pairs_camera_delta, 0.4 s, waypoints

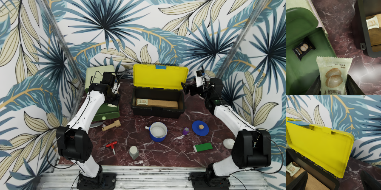R 284 -81 861, -43 -53 73, 90 -34 28, 89. L -174 35 857, 5 24 97, 96 25 -11, 36. Camera 904, 1 -61 -79

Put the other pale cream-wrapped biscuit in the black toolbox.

R: position x=+0 y=+0 z=+0 rotation rx=+0.1 ry=+0.0 rz=+0.0 | L: position x=+124 y=-23 z=+30 rotation rx=+7.2 ry=+18.5 rz=+24.7 grip=-3
